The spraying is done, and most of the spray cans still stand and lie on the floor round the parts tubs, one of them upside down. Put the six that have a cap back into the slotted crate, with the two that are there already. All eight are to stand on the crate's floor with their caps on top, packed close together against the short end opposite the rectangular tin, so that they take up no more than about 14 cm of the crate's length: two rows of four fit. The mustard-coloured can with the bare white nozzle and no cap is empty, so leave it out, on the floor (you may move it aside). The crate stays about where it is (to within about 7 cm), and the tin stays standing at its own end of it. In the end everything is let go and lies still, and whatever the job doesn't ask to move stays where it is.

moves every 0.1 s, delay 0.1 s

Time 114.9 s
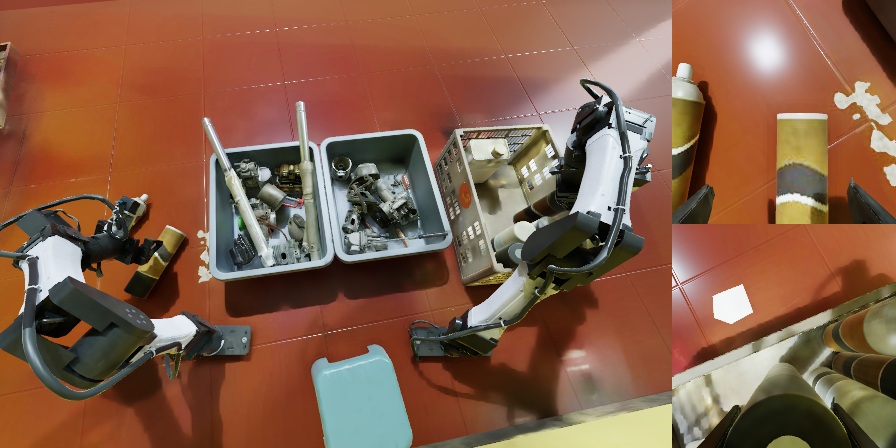C569 R645655328548586481468497405057 L379680311513586549592508462087

R512485491499504492490 L515519490495500492500
R509487494500503493490 L515519490496500492500
R506488497501501495490 L515518490496500493500
R504490499501501496490 L515517490496500493500
R503490499501500497490 L515517490496500493500
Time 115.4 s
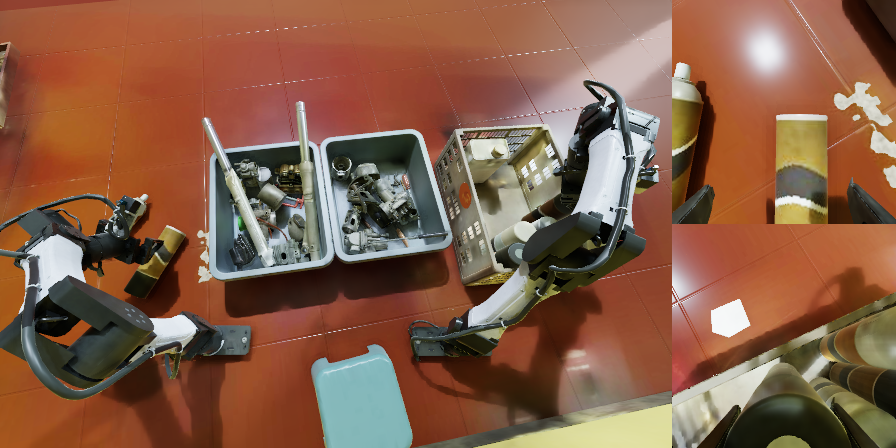C569 R648654326551583479465497406057 L379680311513586549592508462087

R503490499502500497490 L515517490496501493500
R503490499502500497490 L515517490496501493500
R502491498 L515517490496501493500
R502491498 L515517490496501493500
R502491498 L515517490496501493500
R502491498 L513514492497500494500
R502491498 L509508495498500496500
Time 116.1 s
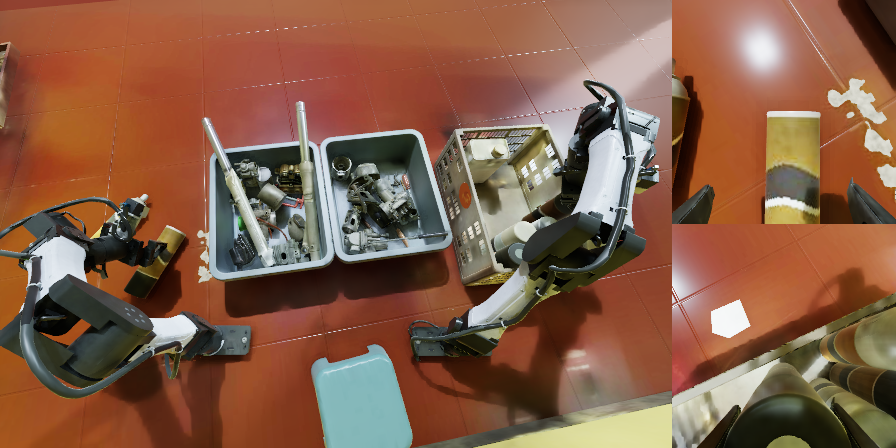C569 R648653326551583478465497406057 L381684309516587546592503462087

R502491498 L506503498
R502491498 L504502499
R502491498 L504502499
R501492498 L504502499
R501492499 L504502499
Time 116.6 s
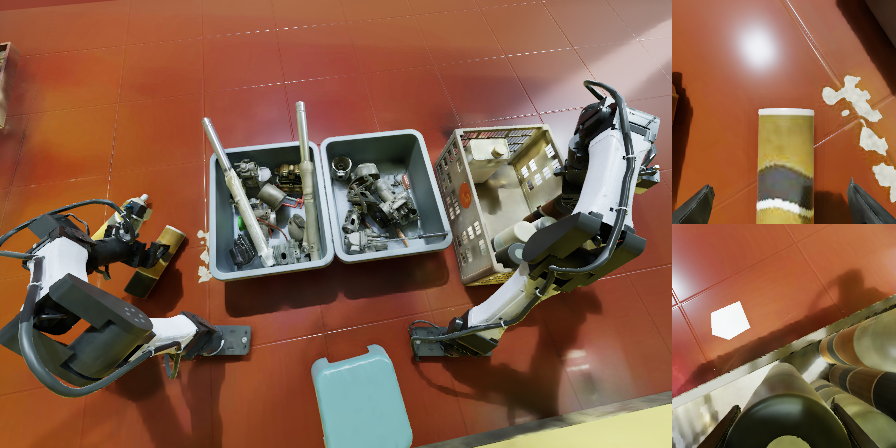C569 R648653325552583478465497406057 L382684309517587546592503462087

R500492499 L504502499
R500492499 L504501499
R500492500 L503501500
R500492500
R500492500
R500492500
R500497492501500501490
R501502485501499502490
R501504479501499503490
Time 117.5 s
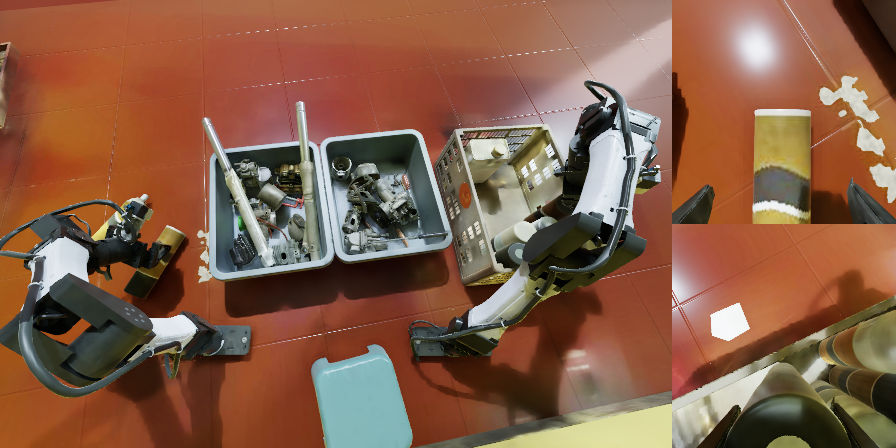C569 R649653325552582478464497407057 L383684309518587546592502462087

R499505477500498504490
R497507480500498503490
R496510483501497503490
R495514485500497503490 L501511506
R495516487500497504490 L503523513
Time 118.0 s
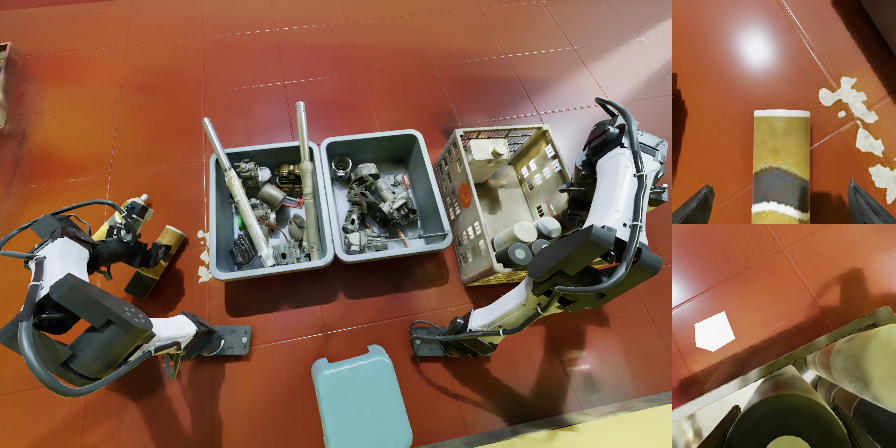C569 R651656315552582478464498407057 L383685310518587546592501461087

R495515491500498504490 L505531517
R495514495500498503490 L506532516500499499500
R495513497501498503490 L504527514
R495512498501498503490 L503524511
R495508498501498503490 L501514507
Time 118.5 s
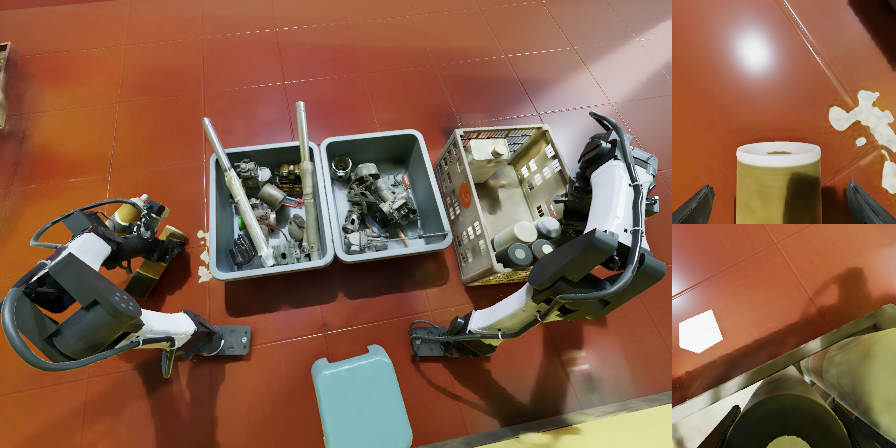C569 R651661313552583477464497407057 L386697316520586547592501460087

R495504499501498503490 L499506502
R495502500502498502514 L496501501500498502460
R495501501502499502510 L494499502500499502460
R495502500502499502508 L495499501500499502460
R495505500500499503500 L495499501500499502460
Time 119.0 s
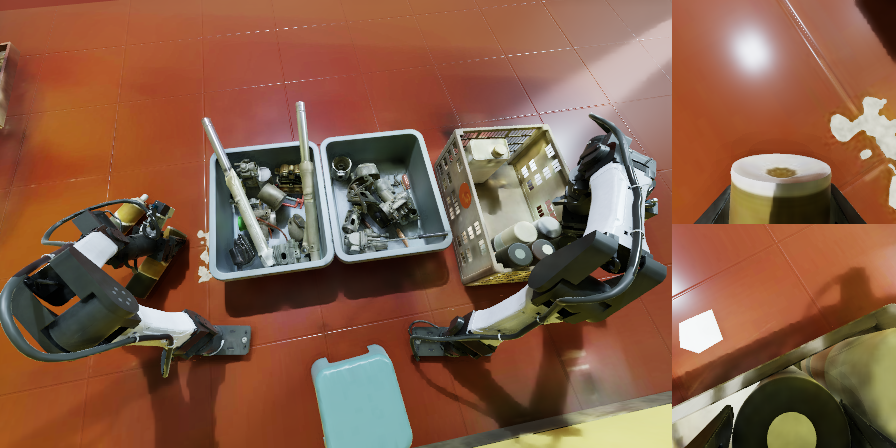C569 R651661312552583479465498406066 L387700317520586546592499461057

R495507500500499504500 L495499501500499502460
R495508500499499504500 L495499501500499502460
R491503504499498504500 L493485505502499503490
R487498508499498505500 L491470508504500504490
R485493513500497505500 L488456513507500506490
R488497515501498504500 L484455518509500508490
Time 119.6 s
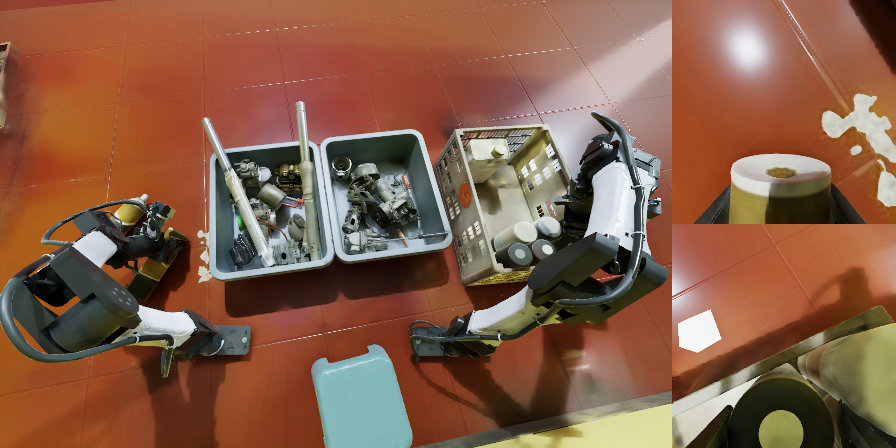C569 R650659312552583478465498406066 L388699315523587544592495461057

R483488516501497504505 L488439520509499508490
R477476515500496504505 L499429515506498504490
R465465520503489502519 L512421516504495501490
R455463522504483500516 L518420520503492500490
R452474517502481500508 L522432520502491499490
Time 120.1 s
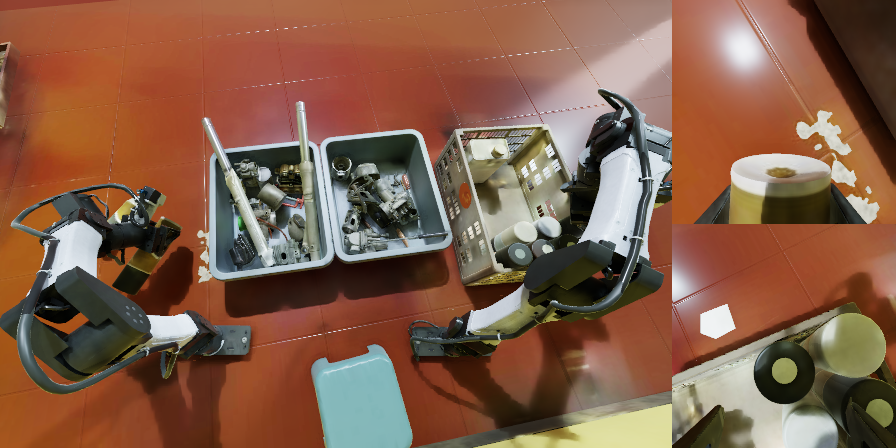C569 R641645316554583484473498404086 L394678319525587543592492462057

R456477512503481499500 L522443517500489498490
R461484507501482499500 L521450514499488497490
R471497503497487501500 L511460511501490499490
R470502504495486502500 L513461512501489499490
R467501505495484501500 L520461511499489497490
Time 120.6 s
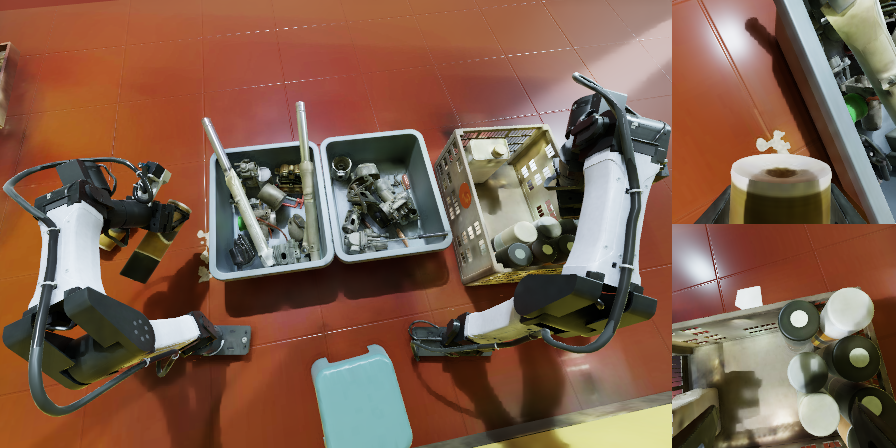C569 R628634318560580499492505400087 L405666322529588538594481472057

R462497506496481501500 L527458513498489495490
R461494504498481500500 L529459514498488494490
R463495502498482499500 L529462515498488494490
R463497503497482499500 L531465514497487493490
R473502503496486500500 L520473512498489495490
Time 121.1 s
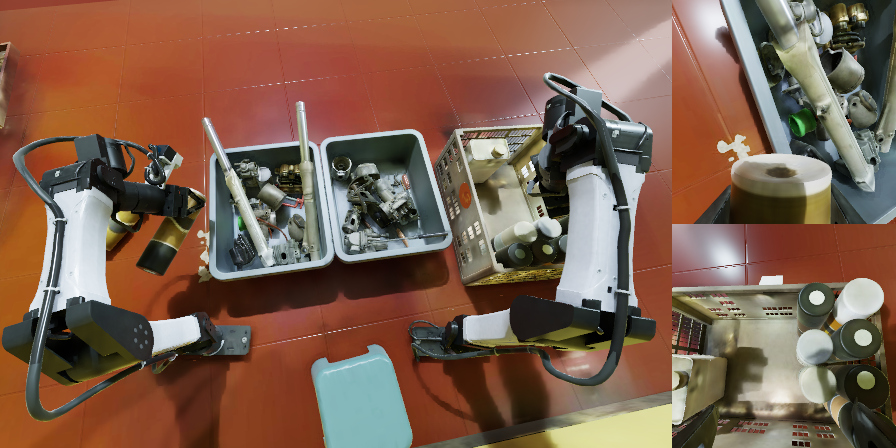C569 R616629319561578513512507401087 L419656324535588533594470481057

R473503503496486500500 L521475511497489495490
R471503502495485500500 L526476512497489494490
R465501503496482499500 L535474513496489492490
R473502501496486500500 L526476511498490493490
R473502500496486500500 L527478511497490493490
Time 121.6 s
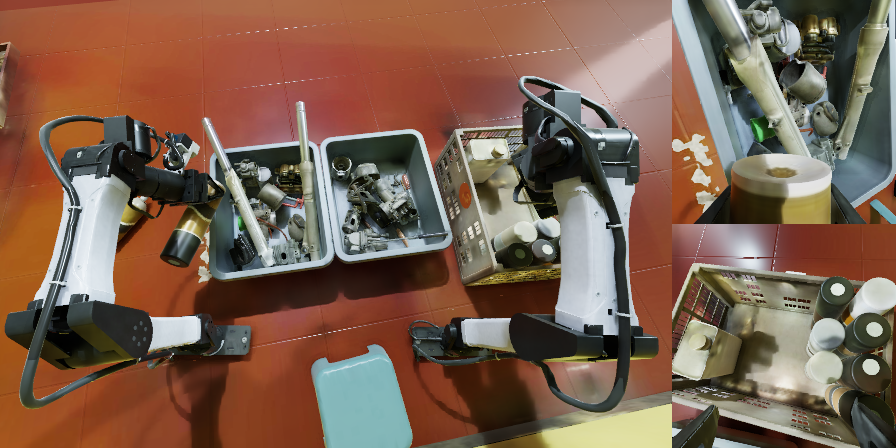C569 R606624320561575525529509405087 L431651327539588527592461493057

R470502501496484499500 L532478511496490492490
R464501501497482498500 L540477513495490490490
R473503500496486499500 L528479510497491492490
R475503500496486499500 L528479510497490491490
R472503500496485498500 L533478511497490491490
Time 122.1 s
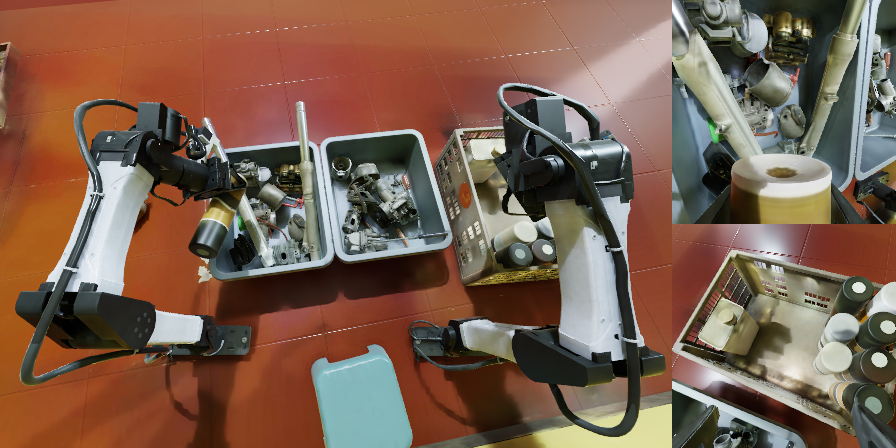C569 R596620319558573537545510411087 L444649330544587522588454506057

R466501500496482498500 L542477513496490489490
R474504499496486499500 L531478512498491491490
R475503499497486498500 L531478513498490490490
R471500499498484498500 L535477513497490489490
R466498499498482498500 L544476514496490488490
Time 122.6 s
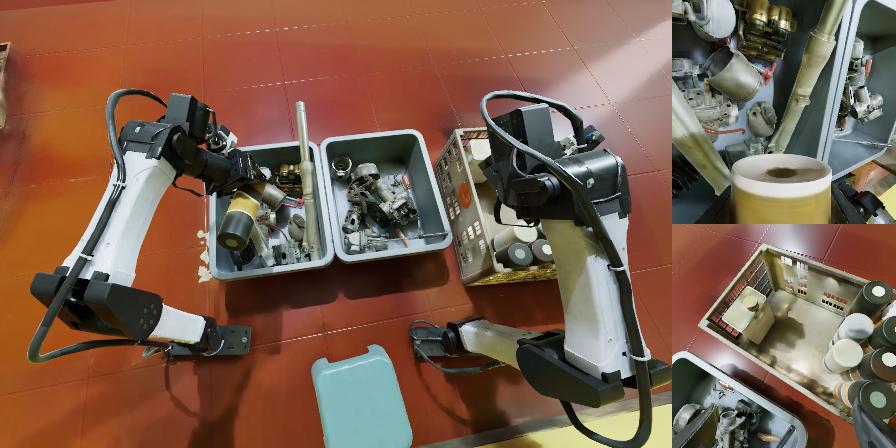C569 R587617319553570549559511420087 L457648332549585518583448519057

R474501501498486498500 L532478511497492490490
R474499501498486498500 L532477511497492490490
R471496499499484498500 L536476512497491489490
R466493498500482498500 L545475513496491487490
R474494498500486499500 L533477509497493489490
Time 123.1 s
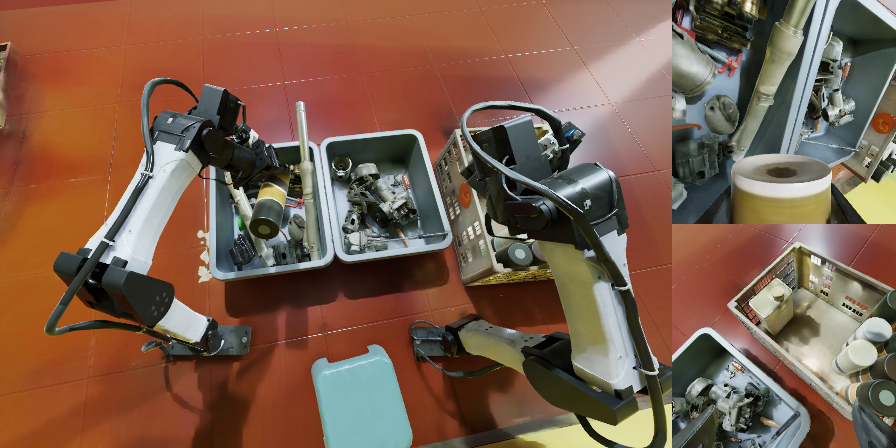C569 R578614317545567559573510432087 L472646335555582515576443531057

R475495498500486499500 L532477509496492489490
R472496497500484498500 L536475511496491488490
R466494495500482498500 L546473512495491487490
R474497497499486498500 L534476508496493489490
R473497497499486498500 L533476509496492489490
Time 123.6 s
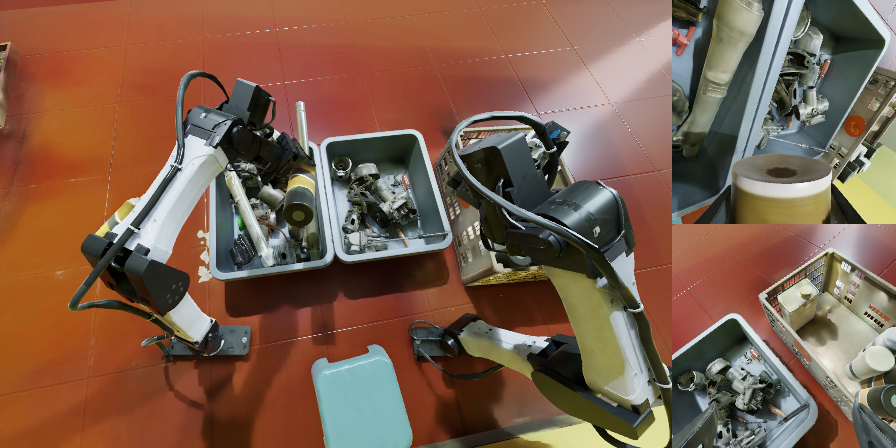C569 R568609315534563569585511448087 L488645338562578511567440544057

R470497495499484497500 L536474511496491489490
R466495493500482497500 L544473512496491488490
R466494491500481497500 L547474510494491487490
R465493490500481496500 L546474510493490486490
R465494489500481496500 L545473511493489486490
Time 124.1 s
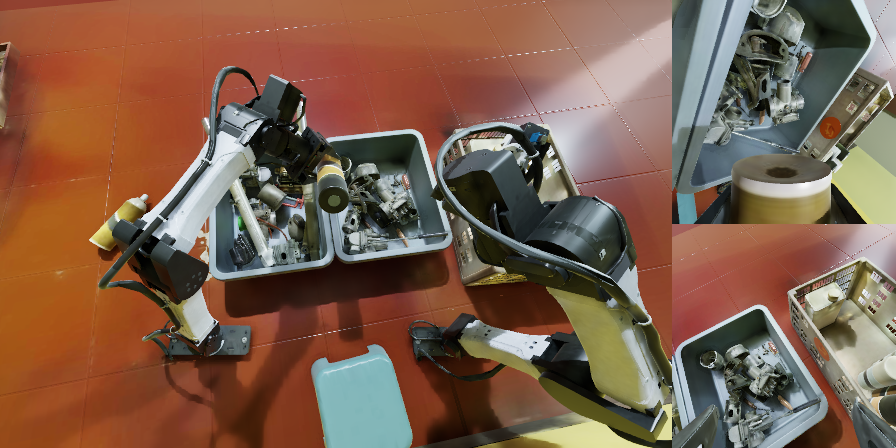C569 R559606312523560576593510464087 L502644341567574511558439555057

R462496489499480495500 L545472510492489486490
R459497489499479494500 L546471509492489486490
R461499491498481494500 L540472508493491487490
R457499490499481493500 L533484505491492490490
R452499489499479492500 L528494504490493492490
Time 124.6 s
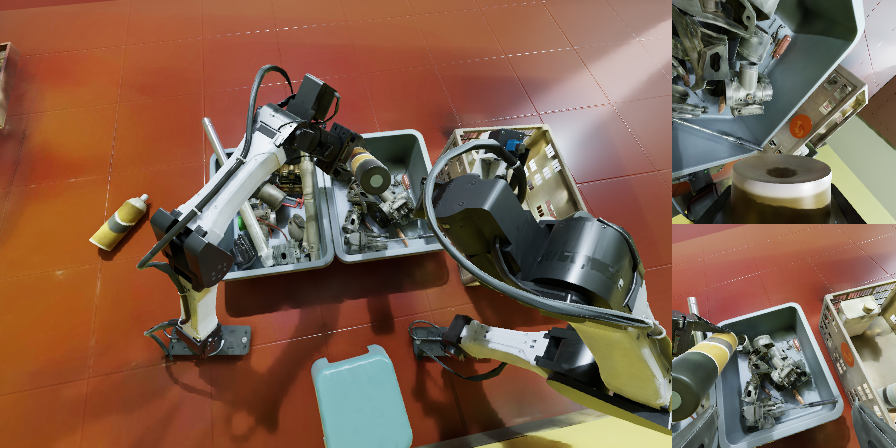C569 R547601307506556582599508487087 L519644344573568511544442568057

R457501491499482493500 L522496504492494494490
R460507495498483493500 L515489503497496494490
R461511498498484493500 L509479503501498493490
R461515498497483492500 L505472504504499493490
R464520498496484491500 L503473502504500494490
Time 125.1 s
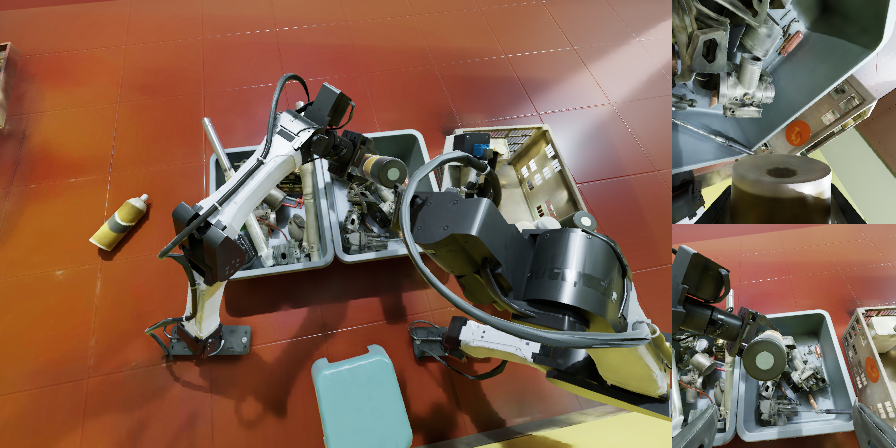C569 R535598305493552585600505505087 L524650344573568507539450577057

R472522502495488491500 L503473502505500494490
R479520504495492493500 L503473502505500494490
R483519505495494495500 L503473502505500494490
R485518507496495496500 L503473502505500494490
R488519508495496497500 L503473502505500494490
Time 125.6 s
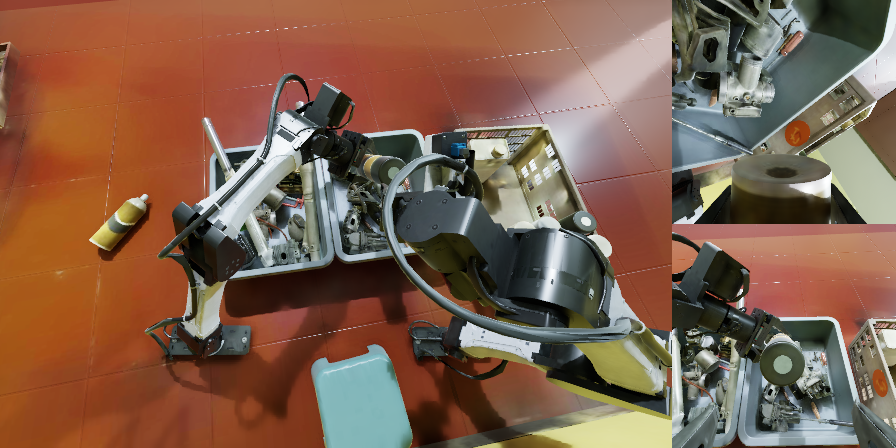C569 R531598306489550586599501512087 L524650344573568507539450578057

R490517507495496497500 L503473502505500494490
R491516506496496498500 L503474502505501494490
R489515503496495498500 L503474502505501494490
R489515500495495497500 L503473502505501494490
R488515499494494498500 L503473502505501494490
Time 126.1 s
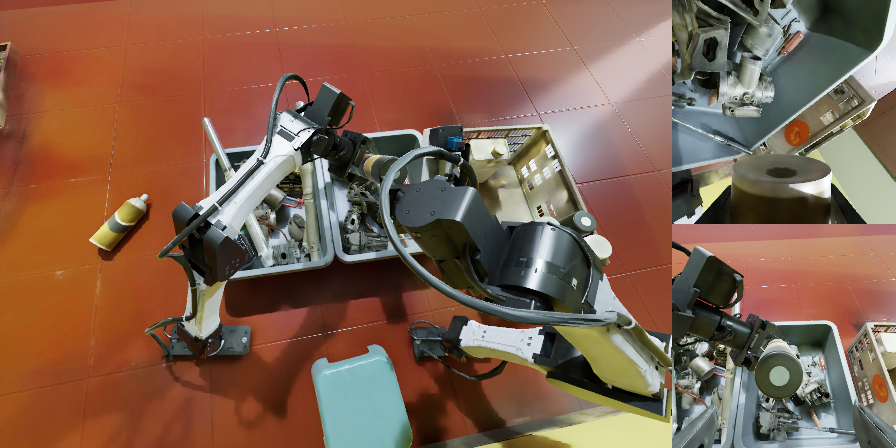C569 R531599310491549587600501510087 L525650344573568507538451578057

R488514499494495498500 L503473502505501494490
R488514498495495498500 L503473502505501494490
R488514498495495498500 L503473502505501494490
R488514498495495498500 L502476502505500495490
R488514498495495498500 L501482502504500496490
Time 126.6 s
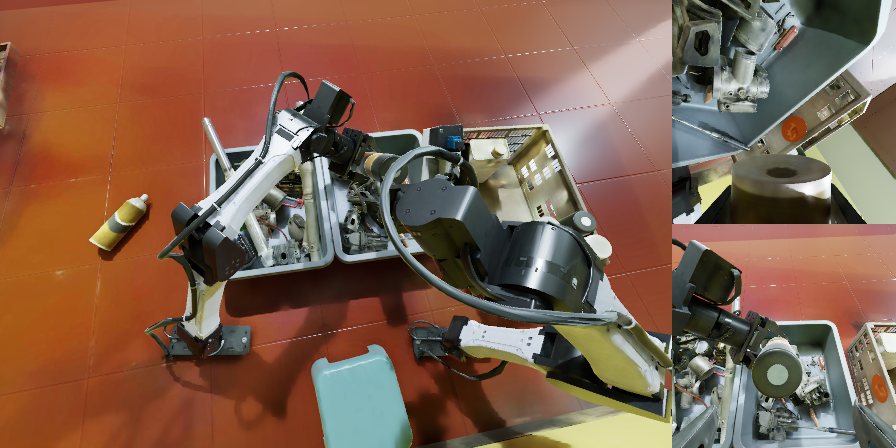C569 R531599310491549586599500510087 L525647345574566508538448577057

R488514498495495498500 L500487501503500498490
R488514498495495498500 L499487500502500498490
R489512499495495498500 L499488501502500498490
R491509499496496499500 L499491500
R493507500498498499500 L498492500
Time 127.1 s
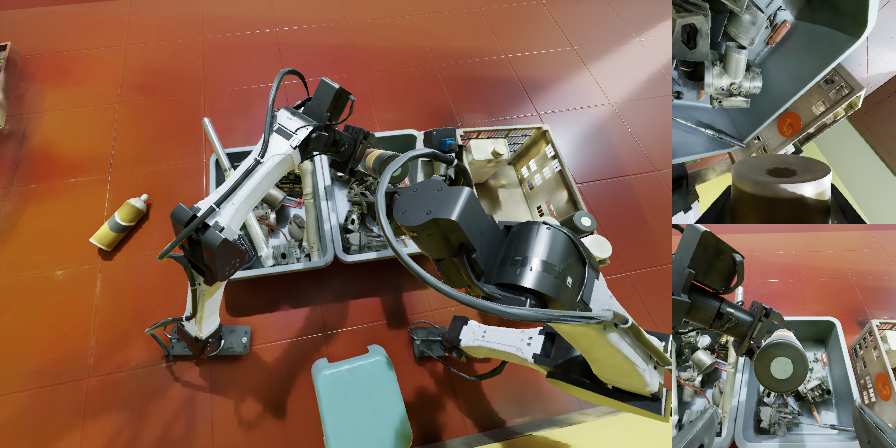C569 R530601309488552585599500513087 L526645345576565509537447576057

R494506501 L498492500
R495505501 L498492500
R495504501 L498492500
R495504501 L498492500
R495504501 L498492500
R496503501 L498492500
R497503501 L498493500
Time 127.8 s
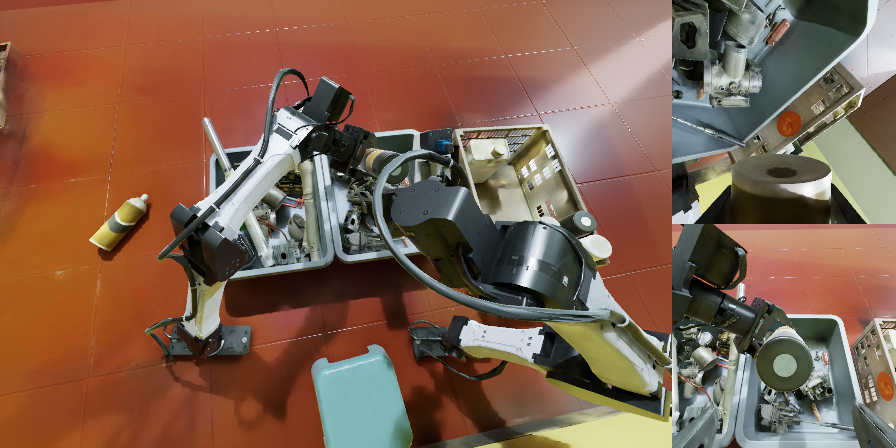C569 R529602309489553584599500514087 L526645345576565509537446576057

R498502501 L499494499
R498501500 L499495499
R498501500 L499495499
L499496499
L499496499
R500505506 L500498500
R501509512501500502500 L501500500
R501516519
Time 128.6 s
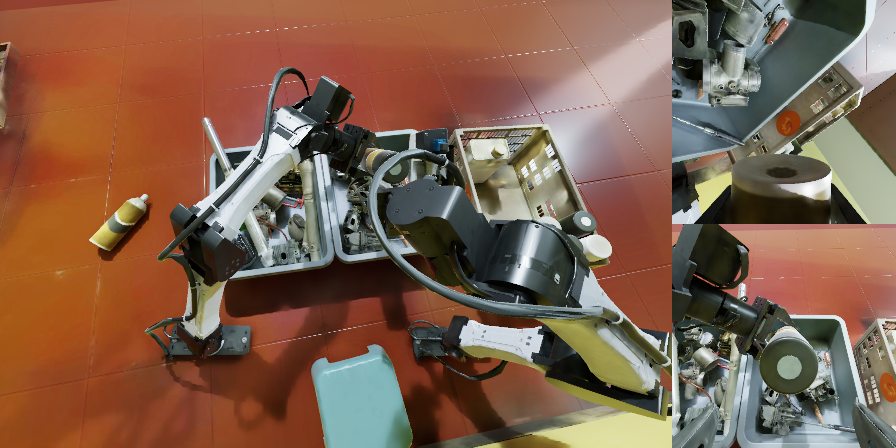C569 R528604311488552584599500514087 L526644345576565509537446576057

R504519523
R502517522500498498500
R499518519499497497500
R499514516499497497500
R499512515498498498500
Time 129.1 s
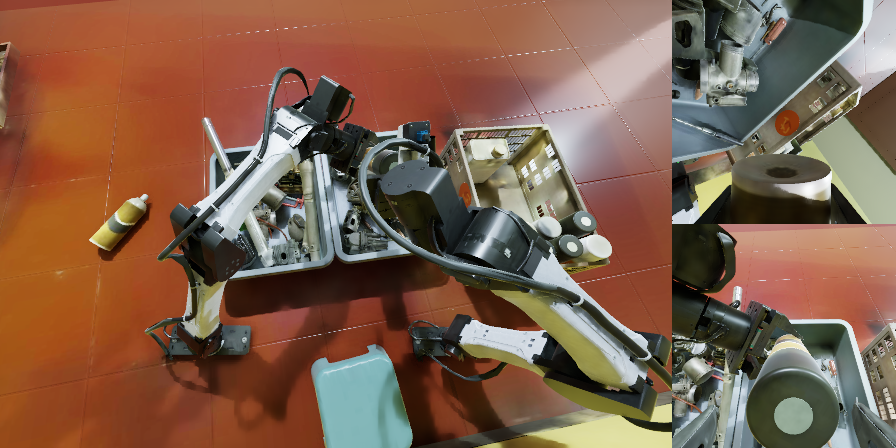C569 R527611320488551585599501513087 L526644345576564509537445575057

R499508510498498498500 L499502499
R499506506 L499502499
R500504503499499499460 L499502499
R501502502500500499460 L499502499
R501502502500500499460 L498502499
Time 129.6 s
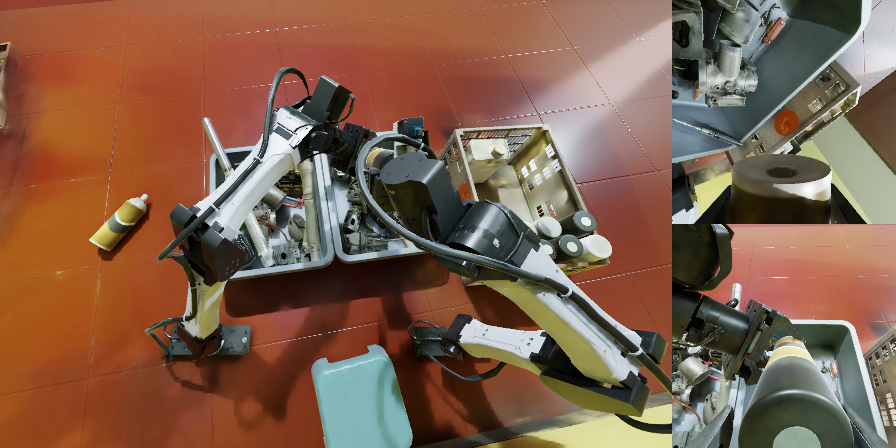C569 R527613324489552585599499513056 L526644346576564510537445575057

R499502500499499500460 L498502499
R499502500499499500460 L499501499
R499502500499499500460 L499501498
L499501498499499501531
R499502500 L499501499499499501531
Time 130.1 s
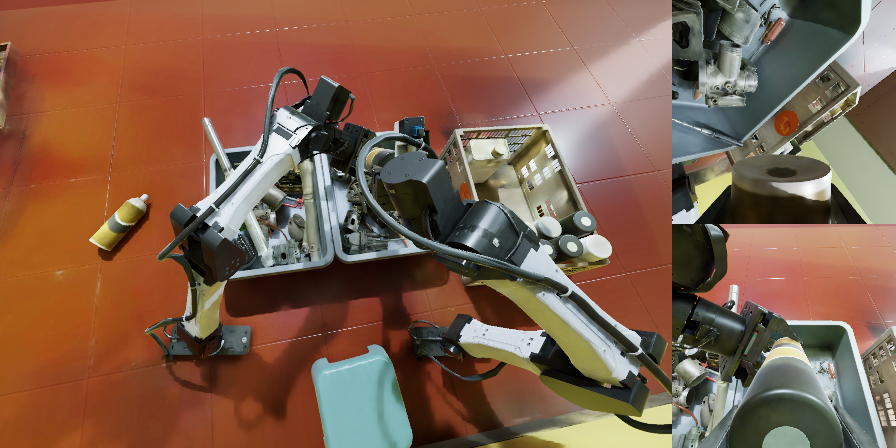C569 R527614324489552585599499513056 L526644346576564510536445575060

L498501499499499501524
R502496501 L499506501
R504493501 L499509502
R504493501 L499509502
R504493501 L484508504499498505500
R504493501 L469507507498497507500
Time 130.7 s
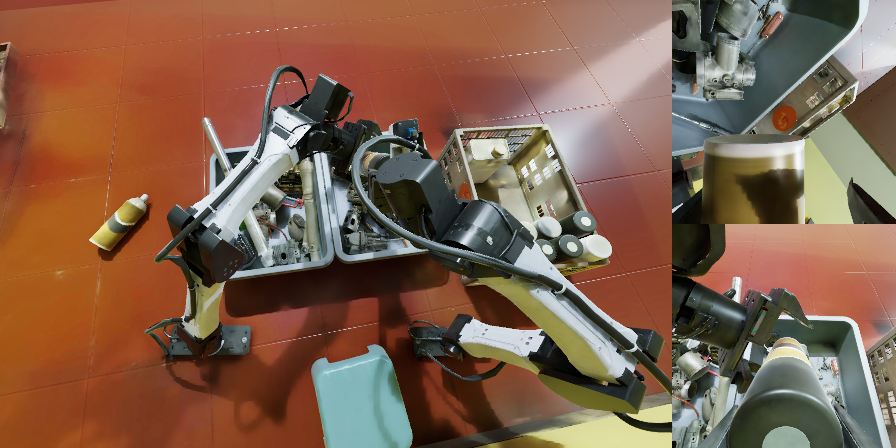C569 R525616323487555583599499516056 L526642345577563509535445576087

R504493501 L460498504499497507500
R504493501 L458489505501497505500
R504493500 L462486500502499504500
R514483500503503502490 L462494497502498506500
R525473500504505503490 L459503498502496508500
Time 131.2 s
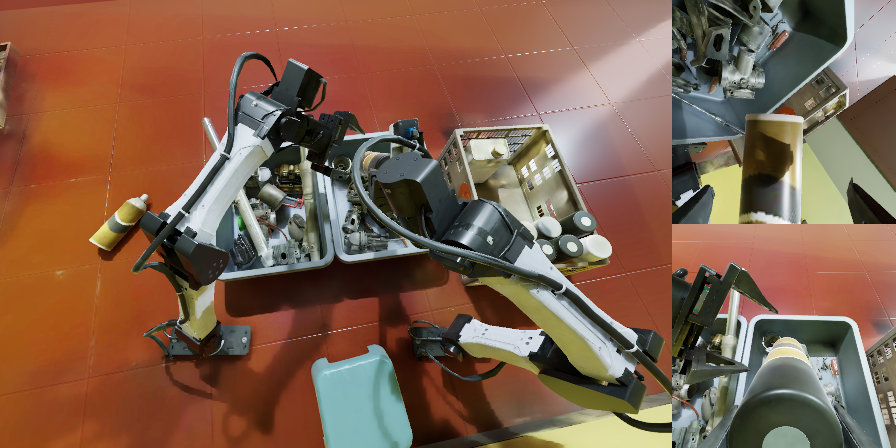C569 R526616324488555583599499515056 L512635345575565512533447578087

R533463500506506505490 L455511498501493510500
R538462499506506506490 L452514499501491512500
R543468498503506505490 L451515501502489512500
R544477499500506502490 L451514501503489512500
R540483501498506501490 L451515501504488512500
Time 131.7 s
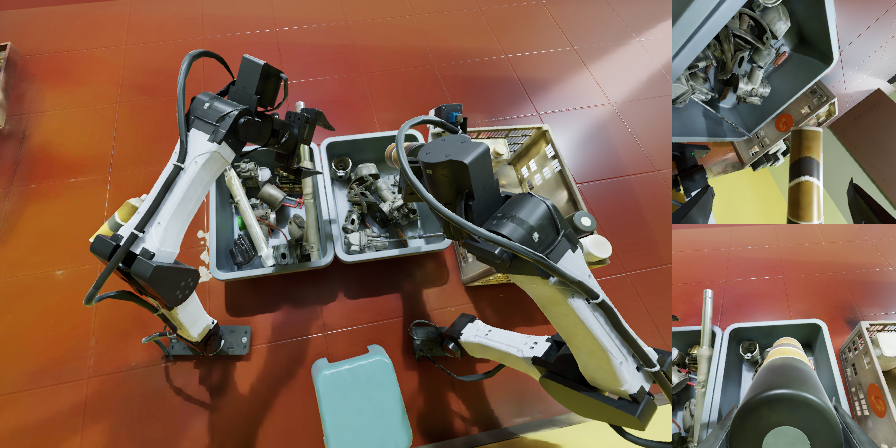C569 R544609326499555583600499502056 L493629341570568523527445579087

R537486502498505501490 L451515502505488512500
R536487503497504501490 L450516502504488513500
R537487503497504500490 L450517503504487513500
R536487503497504500490 L450518503504487513500
R534489505497504500490 L450518502503487513500
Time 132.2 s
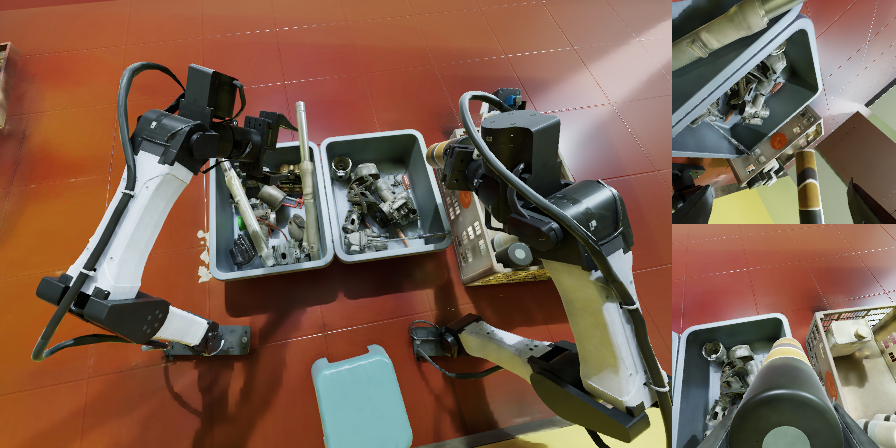C569 R561607327510560579599497490056 L477627338561570537520441578087

R519493504 L463519504501490511500
R520494504498501500490 L463519504501490511500
R525494503497501500490 L460521502501490511500
R535493504496504500490 L452520501502487512500
R521493504 L464517502501491511500
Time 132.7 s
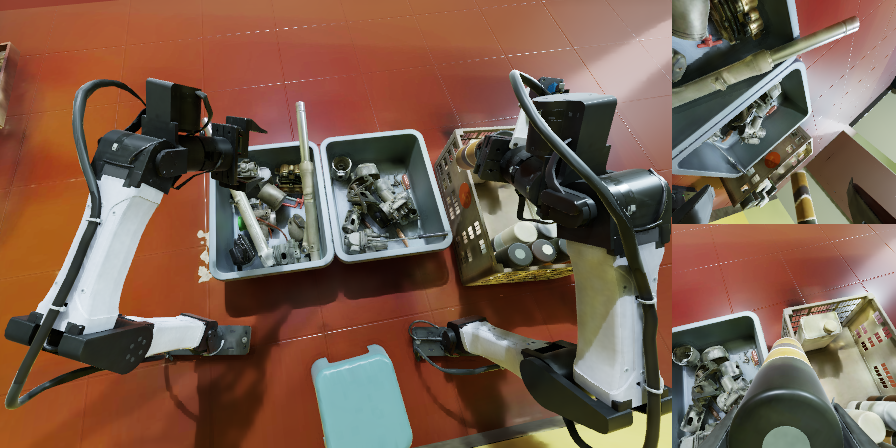C569 R576606328519565574598494481056 L463626336552570549512437577087

R520496505498501501490 L463517502501490511500
R524499505497502501490 L459520501501489511500
R534500505495504501490 L451521500501487512500
R521499504497501501490 L463518501500491511500
R516508505496500502490 L465518501500491510500
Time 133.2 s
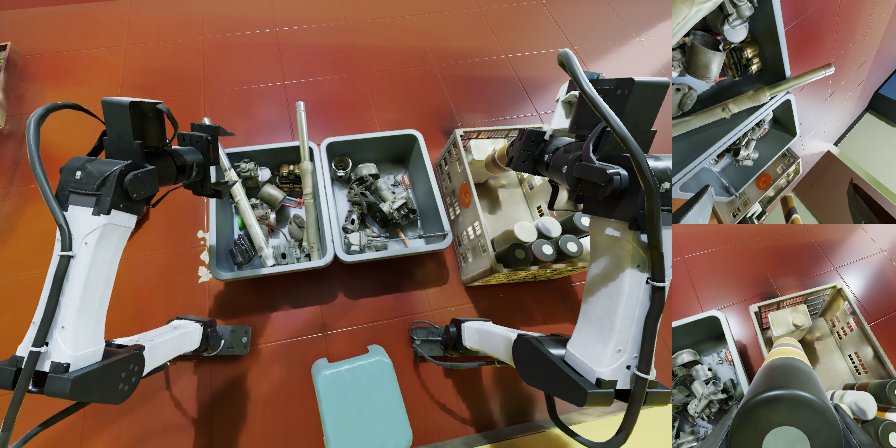C569 R592607329528570566595490470056 L447624333539568562505431572087

R515517505494501504490 L463520501499491510500
R521527506490503505490 L457521499499489510500
R517528506490502505490 L464518500499491509500
R512535506489502507490 L465515500500491509500
R509539506490503509490 L463512500501490509500
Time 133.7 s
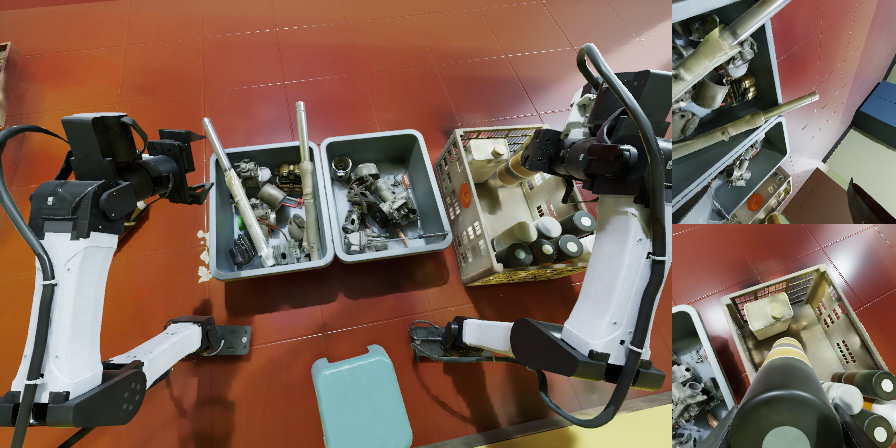C569 R601613330529576558593490466056 L437623331530565570501427568087

R510544506489504510490 L459510500501489510500
R505534506492503508490 L469512501499492509500
R500535505493503509490 L475513503499493508500
R496538502493504510490 L478513503498494507500
R496545500491505512490 L476512502498493506500
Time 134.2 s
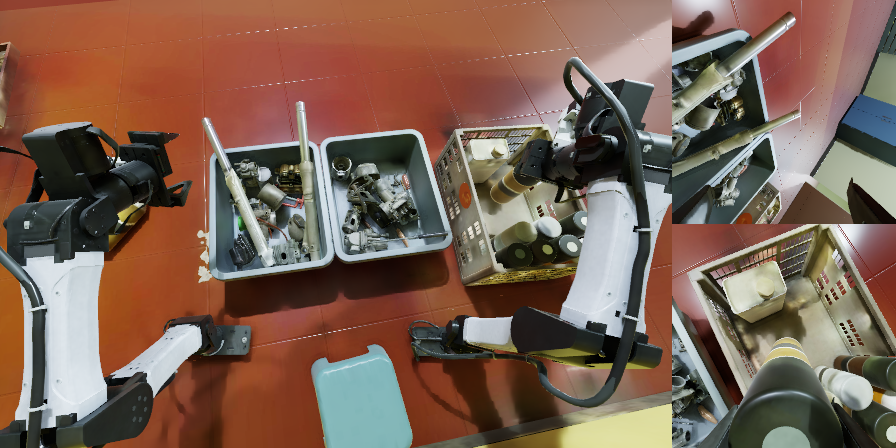C569 R605627331527585546592492462056 L427619330520559578497421561087

R495534500493504510490 L480513503497494506500
R492532496495503510490 L486516505496496505500
R489530492497503509490 L489520506494497505500
R488530488497503509490 L489522507493497505500
R488517488499503507490 L489522507493497505500
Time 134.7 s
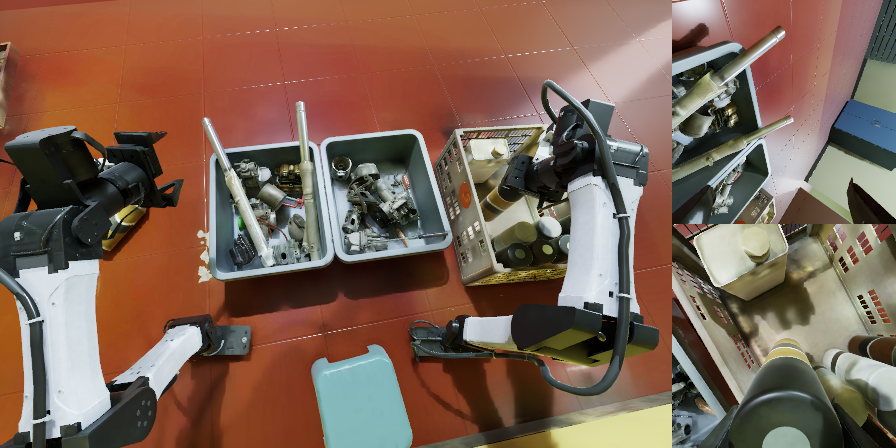C569 R604643329521592534591495458056 L424617329517556581496418557087

R491509489501502505490 L489522507493497505500
R493506490502501504490 L489522507493497505500
R494507491501501504490 L489522507493497505500
R494507492500500504490 L489522507493497505500
R494506493501500504490 L491519506494497504500
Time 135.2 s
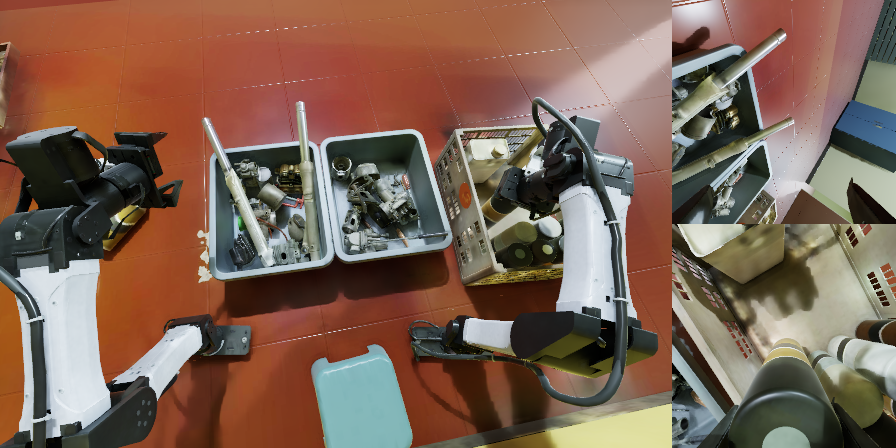C569 R603649325518594530590496457056 L423619329515558580498419559087

R494505493501500504490 L494514504496498502500
R494505493501499504490 L497507502
R494505493501499503490 L498503501
R493503495501499503490 L499502501
R493500497502499503490 L499502501
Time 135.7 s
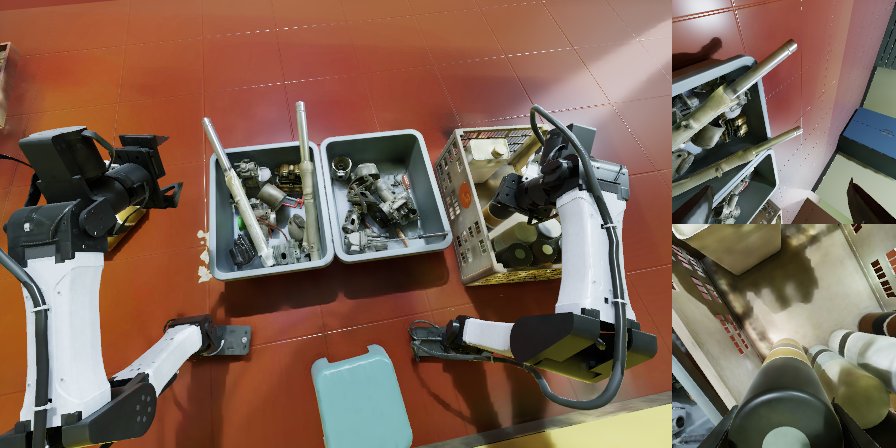C569 R604652323517594528590497456056 L422622330513561579498421561087

R494498498502499503490 L499502501
R494498498502499503490 L500502501
R494498498502499503490 L500502501
R494498498502499502490 L500502501
R494498498502499502490 L500502501
R495499499 L500502501
R495500499 L500502501
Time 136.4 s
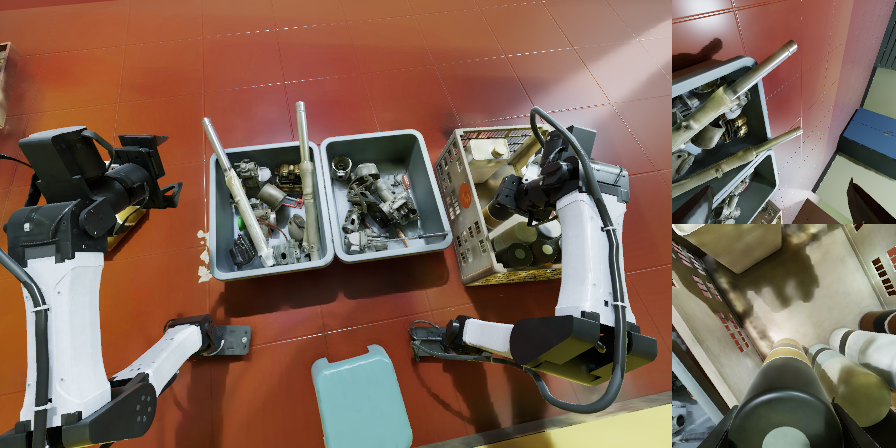C569 R603652322517594529590497456056 L422622330512561578498421561087

R495500499
R495499499
R495499500
R495499500
R495499500
R495499500
R495499500
R496499499
R496500500
R497500500
hold
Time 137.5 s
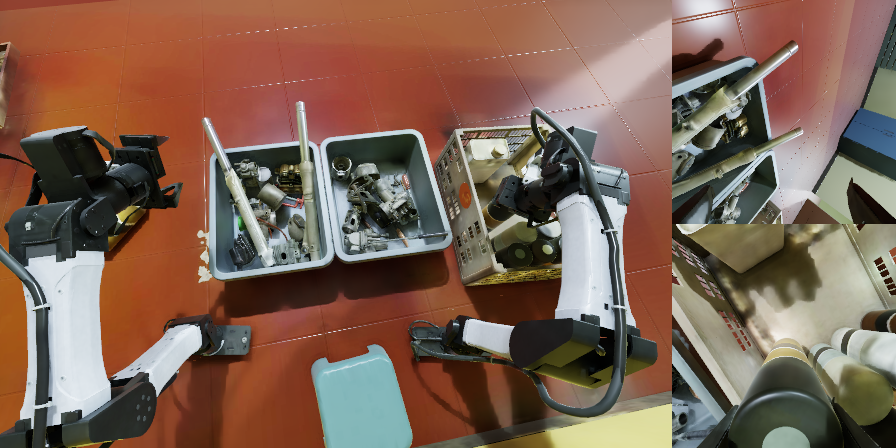C569 R603651322516594530590498456056 L421622330512561578498421562087

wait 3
R498506491499498502490
R497511482498496503490
R497511477498495503490
R499507478500495503490
R501507481501496502490
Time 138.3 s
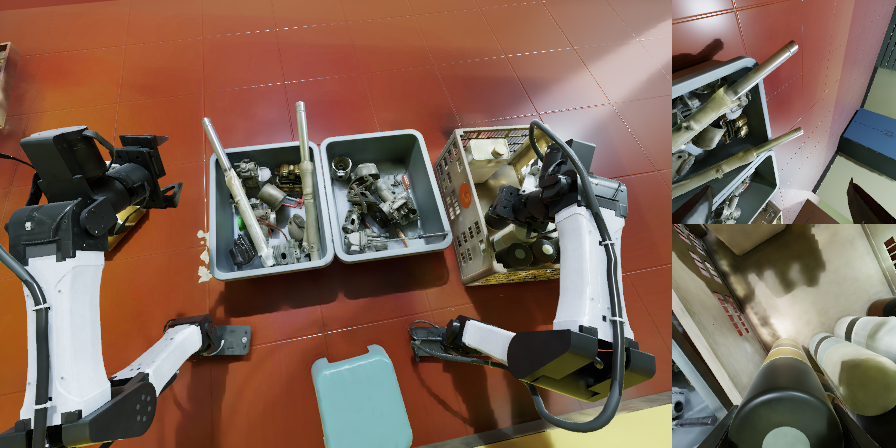C569 R601655316513595528591500458056 L421622330512561578498421562087

R501509482500497501490
R501512485
R501515486
R502514491
R501513493
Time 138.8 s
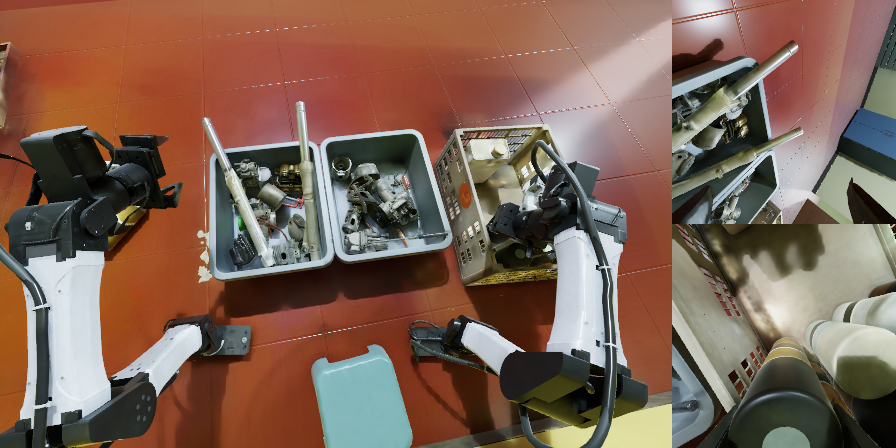C569 R602659309512595530592501460056 L421622330512561578498421562087

R501513495
R500516494
R500516493496500502490
R499515492495501503490
R499514491494502504514
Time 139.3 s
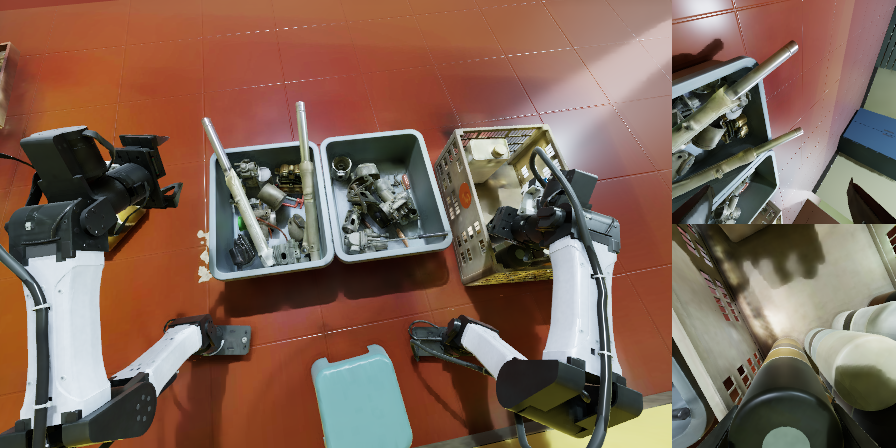C569 R602660310513593535593501463056 L421622330512561578498421562087

R499513491494502504510
R499513491494502504508
R499513490494502503500
R499513490494502503500
R499513490494502503500
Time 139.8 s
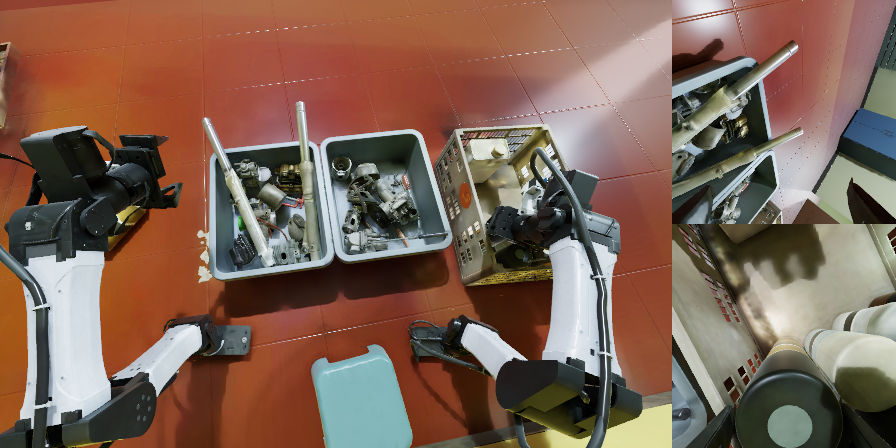C569 R602660310513593535593501463066 L421622330512561578498421562087

R499504490493502503500
R499494489493502503500
R499483489493502503500
R500476492494502503500
R504464500497502502512
